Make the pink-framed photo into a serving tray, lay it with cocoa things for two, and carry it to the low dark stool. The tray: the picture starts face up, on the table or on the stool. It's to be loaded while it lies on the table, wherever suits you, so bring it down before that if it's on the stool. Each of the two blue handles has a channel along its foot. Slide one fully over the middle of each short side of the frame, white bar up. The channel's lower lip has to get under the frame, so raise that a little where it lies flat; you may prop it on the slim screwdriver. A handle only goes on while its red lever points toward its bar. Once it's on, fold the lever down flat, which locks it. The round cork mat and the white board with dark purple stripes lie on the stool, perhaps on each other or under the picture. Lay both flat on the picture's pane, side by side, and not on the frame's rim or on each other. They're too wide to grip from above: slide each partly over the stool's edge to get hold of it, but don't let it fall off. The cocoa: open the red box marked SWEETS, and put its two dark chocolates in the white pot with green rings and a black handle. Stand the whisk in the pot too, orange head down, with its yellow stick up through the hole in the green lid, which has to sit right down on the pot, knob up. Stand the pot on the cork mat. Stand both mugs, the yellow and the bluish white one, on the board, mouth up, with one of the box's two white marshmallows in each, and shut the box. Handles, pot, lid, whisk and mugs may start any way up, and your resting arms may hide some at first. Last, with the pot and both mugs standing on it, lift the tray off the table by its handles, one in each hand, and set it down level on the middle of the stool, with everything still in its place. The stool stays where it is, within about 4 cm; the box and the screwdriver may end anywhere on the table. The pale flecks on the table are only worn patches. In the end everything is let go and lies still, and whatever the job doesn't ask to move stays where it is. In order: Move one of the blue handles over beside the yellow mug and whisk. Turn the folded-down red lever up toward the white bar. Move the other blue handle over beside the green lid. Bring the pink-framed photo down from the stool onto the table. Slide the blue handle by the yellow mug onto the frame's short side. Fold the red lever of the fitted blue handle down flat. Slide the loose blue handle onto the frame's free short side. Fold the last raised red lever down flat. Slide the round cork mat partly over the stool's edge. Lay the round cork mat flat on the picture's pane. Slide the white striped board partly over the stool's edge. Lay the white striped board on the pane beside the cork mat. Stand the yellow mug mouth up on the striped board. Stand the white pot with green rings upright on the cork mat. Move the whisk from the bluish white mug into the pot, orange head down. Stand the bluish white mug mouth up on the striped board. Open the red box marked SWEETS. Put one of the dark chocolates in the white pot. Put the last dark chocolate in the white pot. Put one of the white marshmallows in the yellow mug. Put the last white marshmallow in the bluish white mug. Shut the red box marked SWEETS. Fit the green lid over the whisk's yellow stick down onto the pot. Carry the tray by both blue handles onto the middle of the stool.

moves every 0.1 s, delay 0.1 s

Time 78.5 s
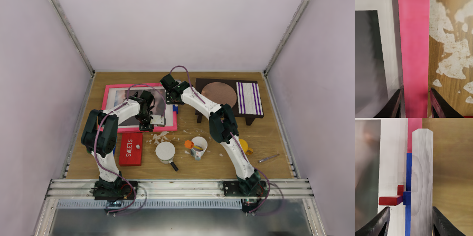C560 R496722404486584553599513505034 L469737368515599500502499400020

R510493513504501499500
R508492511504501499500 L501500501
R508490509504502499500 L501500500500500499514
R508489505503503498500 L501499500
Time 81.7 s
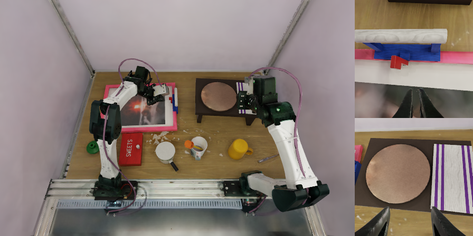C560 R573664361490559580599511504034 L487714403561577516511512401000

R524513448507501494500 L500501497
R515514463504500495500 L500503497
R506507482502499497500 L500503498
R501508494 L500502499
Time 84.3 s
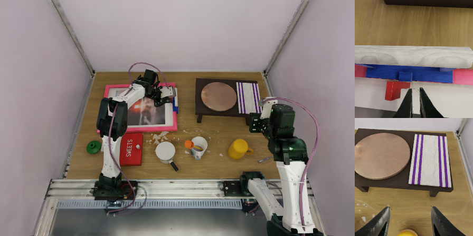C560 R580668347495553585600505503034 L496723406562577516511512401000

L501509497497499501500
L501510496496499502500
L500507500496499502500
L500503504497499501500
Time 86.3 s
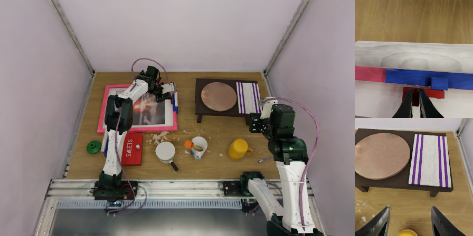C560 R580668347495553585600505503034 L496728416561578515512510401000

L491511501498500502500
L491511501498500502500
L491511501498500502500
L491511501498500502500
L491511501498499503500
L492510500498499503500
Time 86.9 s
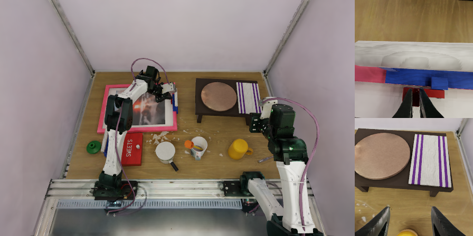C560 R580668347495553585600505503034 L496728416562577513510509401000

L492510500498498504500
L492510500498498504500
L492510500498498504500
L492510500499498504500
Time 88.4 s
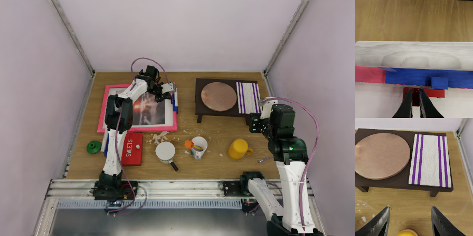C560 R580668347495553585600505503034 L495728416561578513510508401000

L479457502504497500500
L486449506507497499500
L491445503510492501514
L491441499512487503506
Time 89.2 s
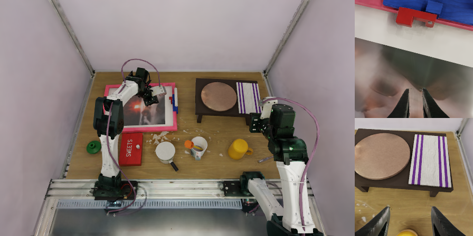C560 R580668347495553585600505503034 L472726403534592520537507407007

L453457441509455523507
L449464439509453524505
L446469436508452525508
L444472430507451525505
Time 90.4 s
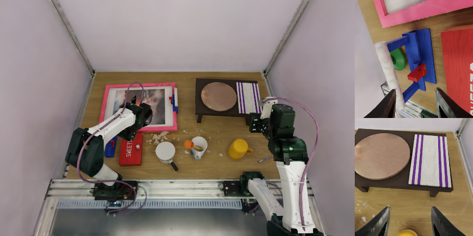C560 R580668347495553585600505503034 L425715348438578502577562484032

L482484475507487508500
L489486484506492505500
L494488489506496503500
L495489491505498501500
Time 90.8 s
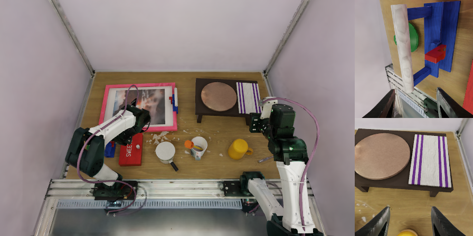C560 R580668347495553585600505503034 L420713342431572494572569495033

L496490493505499501500
L496490493504499501500
L497491494504499501500
L498493495
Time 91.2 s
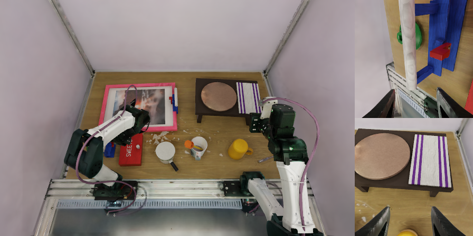C560 R580668347495553585600505503034 L419712341431572495572569498033

L499497497
hold
hold
L501501501
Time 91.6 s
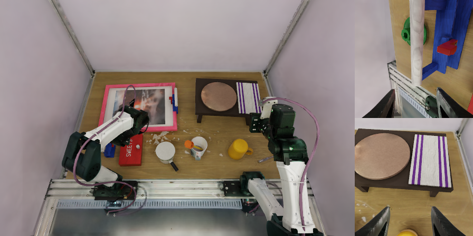C560 R580668347495553585600505503034 L418710340430571496572570500033

L501501501
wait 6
L499505506501502499500
L497509510502504498500
L489516510502503498500
L482520509502502498500
L478521507
L479520508503501499500
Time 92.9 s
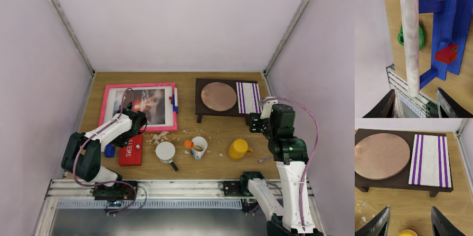C560 R580668347495553585600505503034 L414716340430572496572570497033

L483517508503502499500
L485516507503501499500
L488511506503501499500
L491508506503501500500
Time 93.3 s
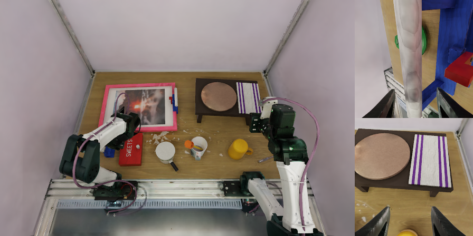C560 R580668347495553585600505503034 L409721339430572495572569496033

L495504506503501500500
L498501506503500500500
L498500505503500499500
L498499505503500499500
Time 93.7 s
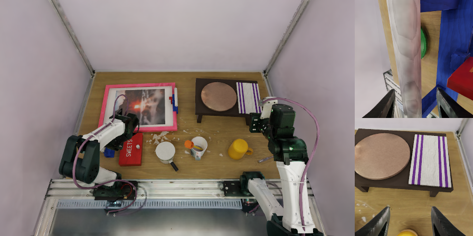C560 R580668347495553585600505503034 L408722339430572496572570496033

L498500505
L498499504
L498500503502499500467
L499500502502499500467
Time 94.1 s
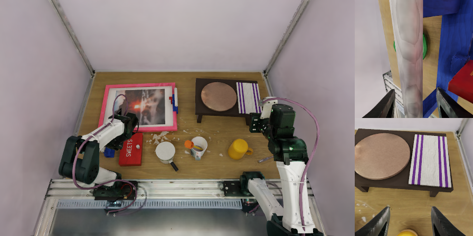C560 R580668347495553585600505503034 L408722340431572497572569497026

L500500501501500500481
L502502500500500499485
L502502499500500499485
L502501499500499499485
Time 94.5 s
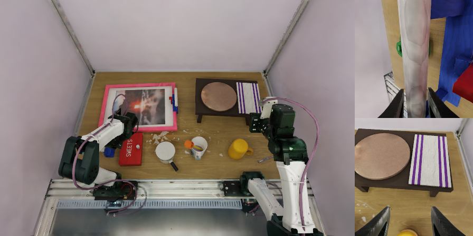C560 R580668347495553585600505503034 L408722341430571498571570498016

L501501499
hold
hold
L501501499
L502501500
L501501499
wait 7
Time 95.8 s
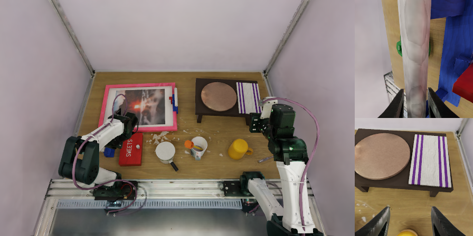C560 R580668347495553585600505503034 L408722341430571498571570498016

L501498498498500499490
L500495496497500500490
L499488496497501500490
L499481496496501500490
L497472504497503501490
L495464512499504502490
L487463525500504503490
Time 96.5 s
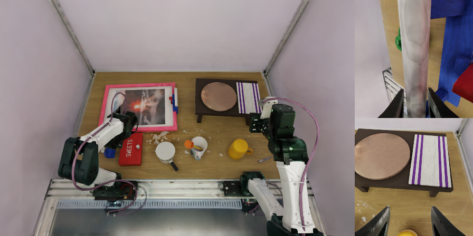C560 R580668347495553585600505503034 L409719341433574496574567498016

L481466533499504503490
L474469542498503504490
L470473550496504505490
L467477558496505506490
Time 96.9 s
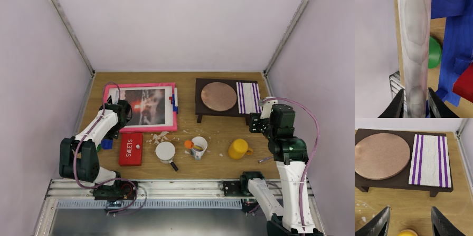C560 R580668347495553585600505503034 L404712349435575495575566501016

L465478565498505506490
L461482573500504506490
L458485579500504506490
L455493580500503507490
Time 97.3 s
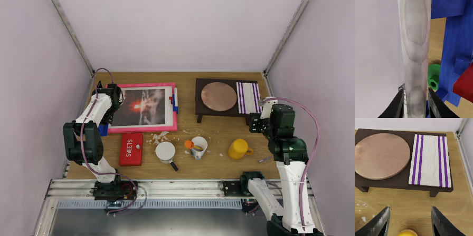C560 R580668347495553585600505503034 L394708370436576493576565501016

L455498578500503507490
L460500570500502507490
L463498564501502507490
L471493548502502507490
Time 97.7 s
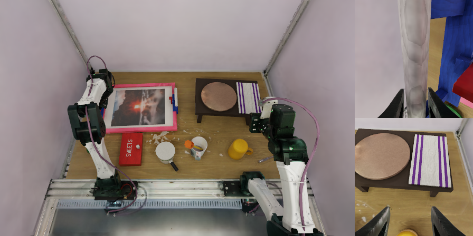C560 R580668347495553585600505503034 L384712389436576492576565502016

L477490533502502507490
L485488516500502507490
L489487509499502507490
L490489504498502506490
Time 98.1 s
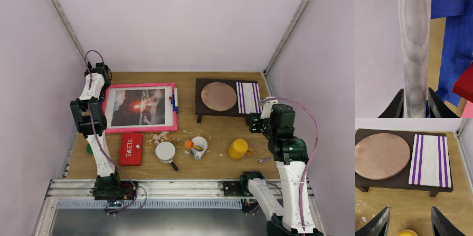C560 R580668347495553585600505503034 L380712399435576495576565504016

L491490503498502506490
L491490503498502506490
L491490504499502506490
L491491503499501506490
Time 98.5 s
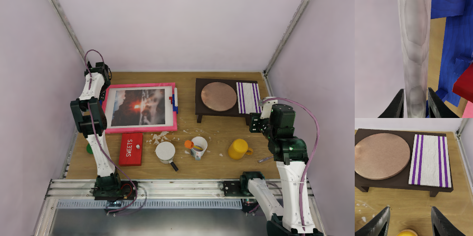C560 R580668347495553585600505503034 L379712400435576495576565503016

L492493502499501506490
L494495501500500504490
L496497500
hold
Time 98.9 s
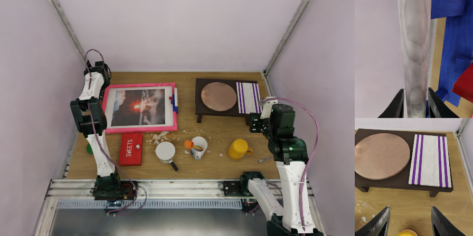C560 R580668347495553585600505503034 L377710400431573494573569501016

hold
hold
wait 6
R493503502499497499500
R487505505499494497500
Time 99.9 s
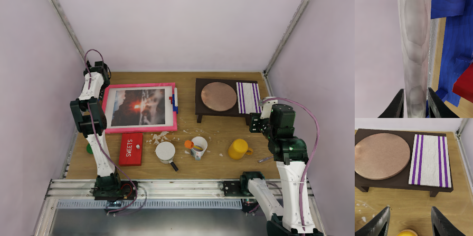C560 R580668347495553585600505503034 L377710400431572494572569501016

R465515509497485495500
R448524513495477493500
R435535515492471490500
R432543516490470488500
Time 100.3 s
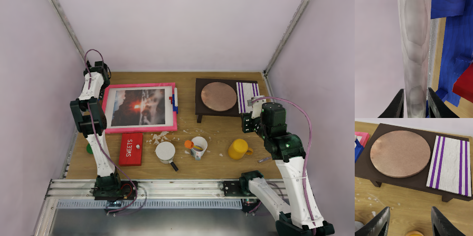C560 R569671348480555581598503522034 L377710400431572495572569501016

R431546516490469486500
R430545515491468486500
R430545513492467487505
R429544511492465488505
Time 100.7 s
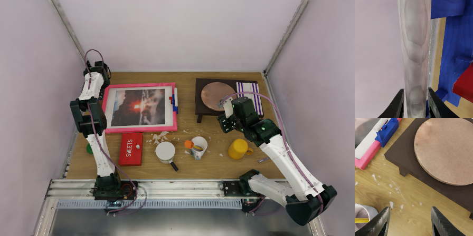C560 R546686354464571561583495555035 L377710400431572495572569501016

R430540509492465489505
R430532507493465491500
R433524507495466493500
R437523505494468494500
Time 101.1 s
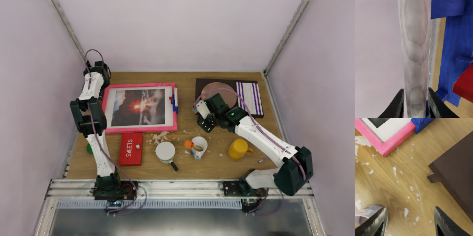C560 R529699358458581540564495577039 L377710400431572495572569501016

R442526501493468493500
R444528499491468492500
R443532496489466490500
R444536492487465488500
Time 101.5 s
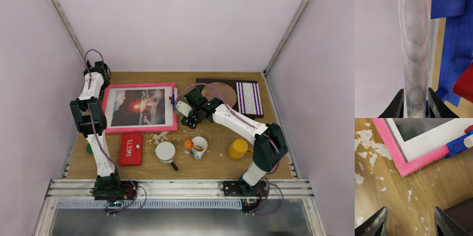C560 R511707364455586522539497592039 L377710400431572494573569501016

R442533494487466489500
R443529495488468490500
R456518494491475493505
R470510491493480495505
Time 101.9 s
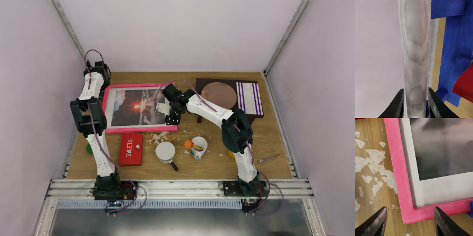C560 R490717370458590503511502599040 L377710400431572494573569501016

R491504483493487495500
R500499482494492496500
R505501480494494496500
R505502481494496496500
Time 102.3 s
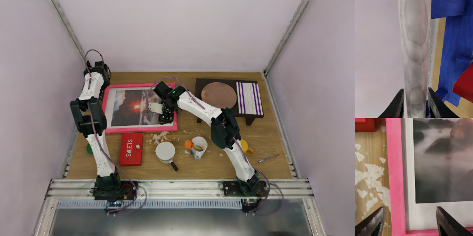C560 R484718372459591498501503600044 L377710400431572494573569501016

R504502482495496497500
R503501483495497497500
R502501485496497498500
R502500489497498498500
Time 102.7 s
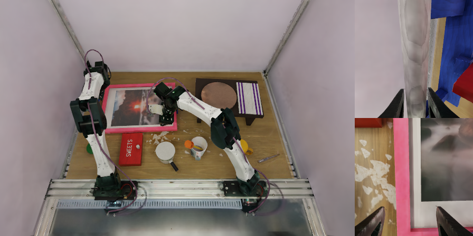C560 R485719370461592495499505600044 L377710400431572494573569501016

R502499494
R502499498
R501498501
R500498502
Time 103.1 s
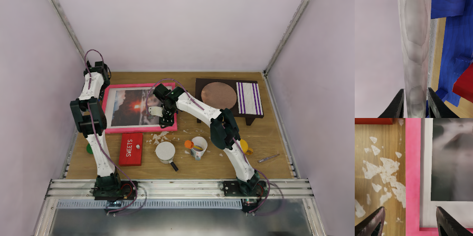C560 R485719367462592492497508600044 L377710400431572494573569501016

R500498502
R500498502
R500498502
R500498502
R500498502
R500498502
R500498502
R495503504502501502500
R489507507503501503500
R485519505503501503500
R484531502
R485539499
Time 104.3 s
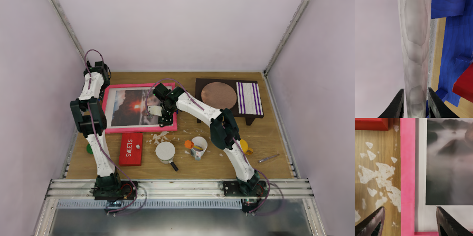C560 R483719369459591494497505600044 L377710400431572494573569501016

R486541497
R488539499499501498500
R492537499498501498500
R495531500498501498500
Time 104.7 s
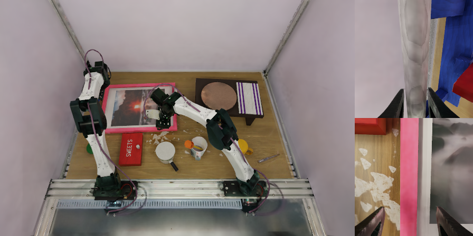C560 R480726368459591494496505600044 L377710400431572495573569501016

R496527499498501498500
R498522498498501498500
R499520497498501497500
R499520497498501497500
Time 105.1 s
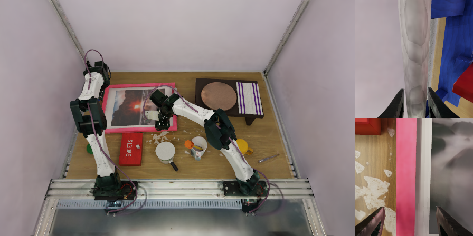C560 R479729369458591494496504600044 L377710400431572495573569501016

R500519496498501497500
R500519496498501497495
R500518497498501497495
R500517497498501497490
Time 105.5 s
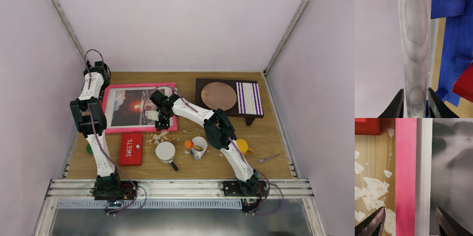C560 R478730369458591494496505600041 L377710400431572495573569501016

R501514498499501498490
R502506499500501499490
R502501500500501499490
R503501499500500499490
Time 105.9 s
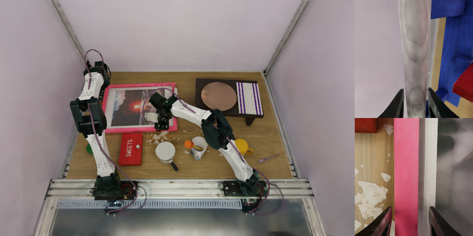C560 R478733368459591493497506600027 L377710400431572495573569501016

R504501499500500499490
R504501501500501499490
R504501502500501499490
R504501502500501499495
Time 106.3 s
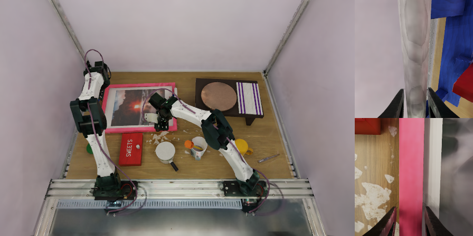C560 R477733367459591493496506600021 L377710400431572495573569501016

R504501501500500499495
R504501501500500499495
R503501500500500499505
R503501500
R502501499
R502501499
R502501499
R502501499
R502501499
R502501499
